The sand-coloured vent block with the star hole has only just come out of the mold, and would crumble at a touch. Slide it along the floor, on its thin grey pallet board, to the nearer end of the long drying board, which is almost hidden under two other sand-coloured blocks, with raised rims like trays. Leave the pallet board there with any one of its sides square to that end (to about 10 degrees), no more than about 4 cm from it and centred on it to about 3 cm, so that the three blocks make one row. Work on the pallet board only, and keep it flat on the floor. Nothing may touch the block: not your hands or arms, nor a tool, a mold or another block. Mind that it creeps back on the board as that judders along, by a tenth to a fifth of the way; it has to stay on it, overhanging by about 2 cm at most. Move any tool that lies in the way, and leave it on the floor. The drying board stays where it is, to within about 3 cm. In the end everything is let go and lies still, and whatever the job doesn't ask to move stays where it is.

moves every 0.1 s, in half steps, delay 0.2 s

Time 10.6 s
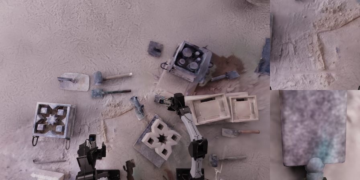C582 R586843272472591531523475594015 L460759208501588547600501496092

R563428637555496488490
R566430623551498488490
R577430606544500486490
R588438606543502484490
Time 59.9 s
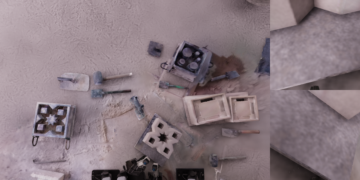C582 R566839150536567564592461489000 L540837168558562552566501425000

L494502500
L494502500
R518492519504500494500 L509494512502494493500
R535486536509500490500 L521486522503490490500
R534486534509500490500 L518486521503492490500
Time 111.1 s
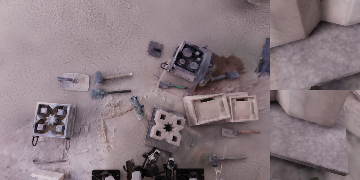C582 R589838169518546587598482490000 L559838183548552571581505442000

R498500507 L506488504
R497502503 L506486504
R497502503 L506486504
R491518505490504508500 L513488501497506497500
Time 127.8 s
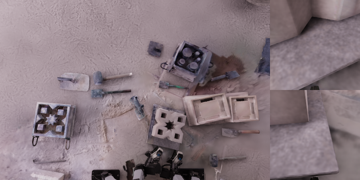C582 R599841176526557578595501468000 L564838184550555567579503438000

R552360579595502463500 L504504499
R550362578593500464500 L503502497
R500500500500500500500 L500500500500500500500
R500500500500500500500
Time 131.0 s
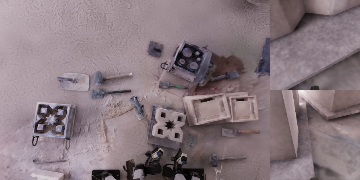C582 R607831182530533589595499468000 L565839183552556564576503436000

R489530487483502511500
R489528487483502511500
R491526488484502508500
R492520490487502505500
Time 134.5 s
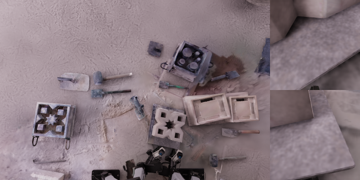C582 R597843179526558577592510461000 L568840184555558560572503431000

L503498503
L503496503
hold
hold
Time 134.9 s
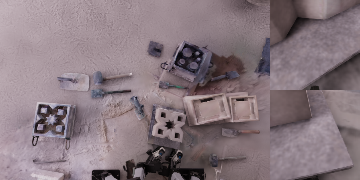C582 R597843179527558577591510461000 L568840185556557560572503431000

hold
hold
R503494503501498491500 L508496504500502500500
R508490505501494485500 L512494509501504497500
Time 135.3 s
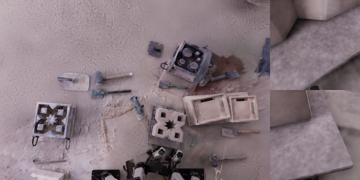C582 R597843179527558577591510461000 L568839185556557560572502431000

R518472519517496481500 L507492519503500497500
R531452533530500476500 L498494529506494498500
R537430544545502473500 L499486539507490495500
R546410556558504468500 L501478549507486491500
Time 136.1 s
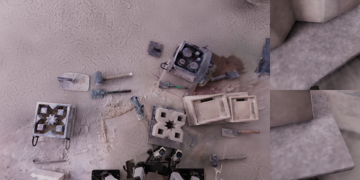C582 R598843179530556577592505461000 L569839185558556559571502429000

R500500500500500500500 L500500500500500500500
R495504498 L492504496
R497502499 L490504497
L491504499
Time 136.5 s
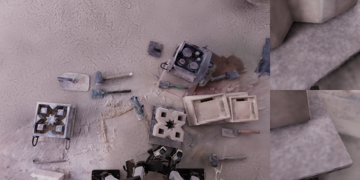C582 R599843180533555576590504458000 L571839185559556558570500428000

L490504497
L490504497
R514494493497492503500 L491504499503496503500
R529486487495482504500 L492506501507496506500
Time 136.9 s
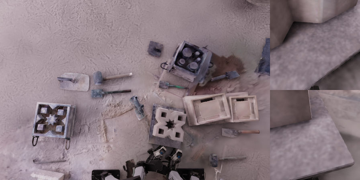C582 R599843180533554577591504458000 L571839185559556558570500428000

R530490489494484502500 L492506503507496506500
R519500493494488496500 L491506505504496505500
R510506503495494493500 L493506505504496505500
R513504506496496495500 L495506504502496506500
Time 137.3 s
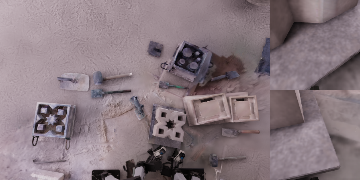C582 R602842179527556579592508463000 L571839185559555559570501429000

R514482520512502491500 L482508520505490507500
R518458536527508488500 L469510537508482510500
R520436548543514489500 L468506546510478509500
R523412562558516485500 L465500555511474507500
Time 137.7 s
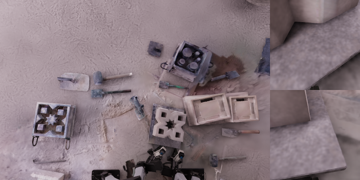C582 R601842179524556579594508466000 L570839185559555559570501429000

R527390569572518482500 L451492580518462508500
R533370577586522479500 L435486607522450509500
R532372576585520482500 L436486604522450509500
R530372576585516482500 L435486603522452509500
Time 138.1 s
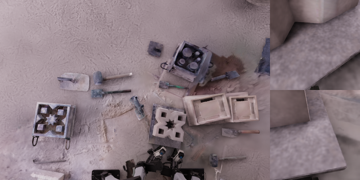C582 R601842179526556579593506464000 L570839186558555559571502429000

R500500500500500500500 L500500500500500500500
R500500500500500500500
R497498510508504504500 L497500503
R497496510507502502500 L497500503
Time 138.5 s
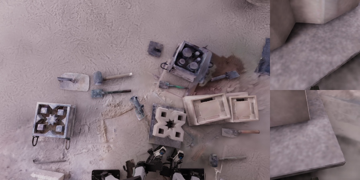C582 R600842179527554580593506464000 L570839186558555560571502430000

R500498506 L497500503
R502498506 L497500503
R501498504 L497500503
R503498503 L497500503
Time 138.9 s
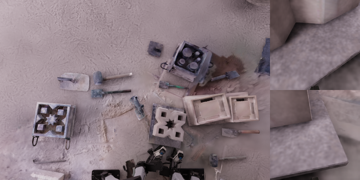C582 R600842179527553581593507464000 L570839186558555560571502430000

R503498503 L497502503
R508498510496502500500 L500502506499502503500
R513500517487502500500 L505504509497506503500
R517486524496502495500 L499502515500504504500
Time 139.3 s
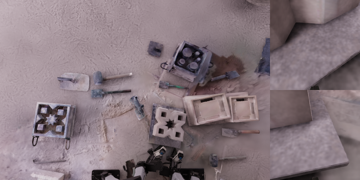C582 R600842180527552581593508464000 L570839186558555560571502430000

R520468531512506491500 L494500525501498504500
R525438546537510484500 L493496528503494501500
R530416559555514482500 L493494532503492501500
R533392567569516479500 L489496538503488501500
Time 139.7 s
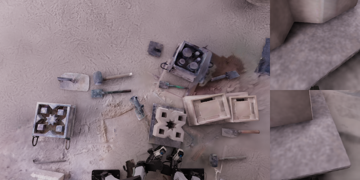C582 R600843180526559577593507463000 L570839186558556559569503428000

R538366575585520475500 L482496543505486502500
R537368576585518475500 L484496542505486502500
R535372577583518478500 L484498542503486503500
R500500500500500500500 L500500500500500500500
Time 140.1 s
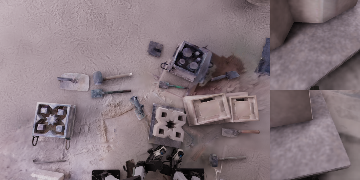C582 R600843180527558576593505463000 L570839186559556559569503428000

R500500500500500500500
R495492521515506505500
R500494511508502499500
R500500504
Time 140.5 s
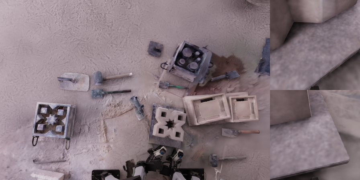C582 R600842180528557577592506462000 L570839186559556559569503428000

hold
hold
R514496497509496488500 L489500506500500500500
R530492493513492478500 L482500509498502501500
R529496498512492481500 L484500508
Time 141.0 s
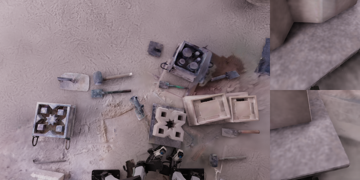C582 R600842180529555578592506462000 L570839186559556559569503428000

R525500499509496488500 L484500510
R520500503505498492500 L486500509
R522498507503498490500 L487500511
R518474521517500489500 L474500535504488505500
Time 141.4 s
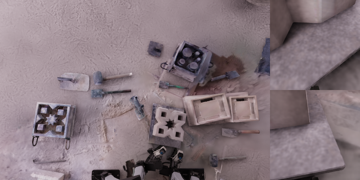C582 R601842180529550582594503465000 L570839186560556558568502427000

R513448536533504486500 L462498559508476505500
R517428545548506485500 L449488583515464505500
R516408554560508482500 L439478608521452505500
R516402556564508483500 L435474613523450504500
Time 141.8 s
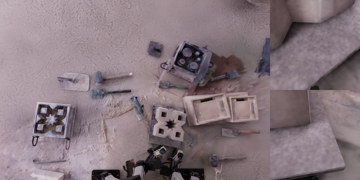C582 R601843180528550582594502466000 L570839186560556557568502426000

R522380565578508480500 L438470616522448502500
R526358571594508476500 L440466620523448500500
R526358569591506475500 L440466620523448500500
R500500500500500500500 L500500500500500500500
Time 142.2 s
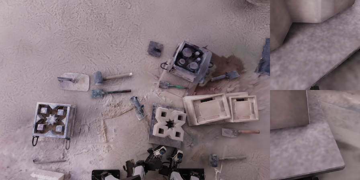C582 R601842180531549582593500464000 L570839186560556557568502426000

R500500500500500500500
R507494512509502497500 L496500508
R504492511512500498500 L496500508
R504498505506500498500 L496500508
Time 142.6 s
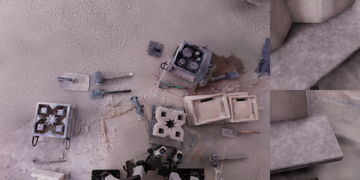C582 R601843179532549581593500464000 L570839187560556557568502426000

L496498508
L496500508
L496500508
L496498508
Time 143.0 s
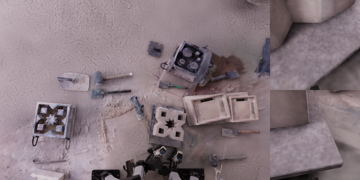C582 R601842180532546583593500464000 L570839187560556557568502426000

R510500503496502501500 L489500504
R515500505494504500500 L481502501499496503500
R518498508493502498500 L477502502
R514498510495500498500 L472502504
R521476522511502490500 L470500505
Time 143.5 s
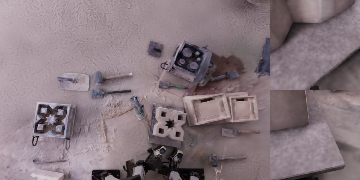C582 R601842181532547582593502463000 L570839187560556557568502427000

R526448535530506483500 L474494503
R527420545547506478500 L474488503
R529398555564506477500 L474488505
R531376561578506474500 L476490505
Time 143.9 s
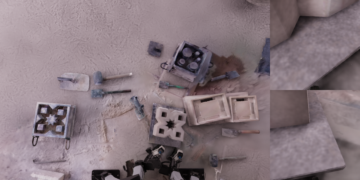C582 R601843181531550581593501464000 L567840187559557558569503428000

R534358569590506473500 L480490503
R533360567589502469500 L484490502
R533360567587500470500 L485492501
R533360567586500468500 L488492502
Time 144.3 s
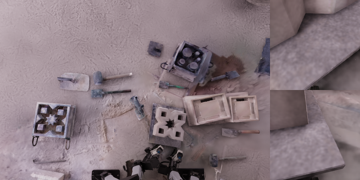C582 R601842181534548581592501461000 L565840188559557558569503428000

R533360567586498466500 L490492502
R533360567585498464500 L490492502
R533360567585498464500 L492492501
R533360567585498464500 L497494499
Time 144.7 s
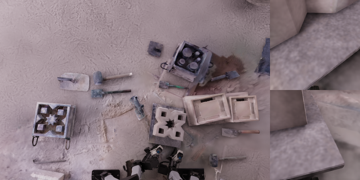C582 R601842181534548581591503460000 L564840188558557558569503428000

R533360567585498464500 L502494499
R533360567585498464500 L504496499
R533360567585498464500 L504496499
R533360567585498464500 L504496499
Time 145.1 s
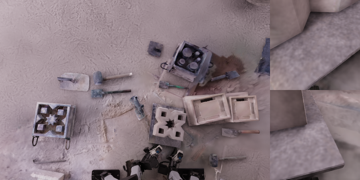C582 R601842181534548581591503459000 L563839188558557558569503428000

R533360567585498464500 L504496499
R533360567585498464500 L504496499
R500500500500500500500 L500500500
hold
R504498494
R504496494
R503496497
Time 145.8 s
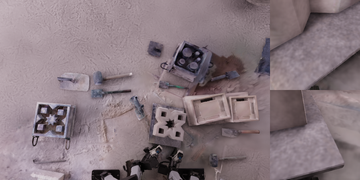C582 R601842181534548581591504459000 L563839188558557558569503428000

R503498497
R503498497
R503498497
R503498497
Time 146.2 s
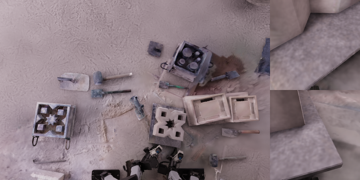C582 R602842181535547581590505458000 L563839188558557558569503428000

hold
hold
hold
hold
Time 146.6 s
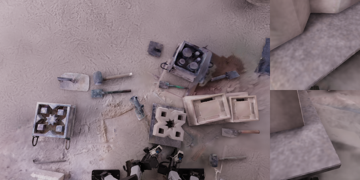C582 R602842181535547581591504458000 L563839188559557558569503428000

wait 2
R505498502495492498500 L498500505
R508498505492486495500 L496500512
R491476522506490498500 L480498537505488502500
R475456537522496502500 L464496564511474507500
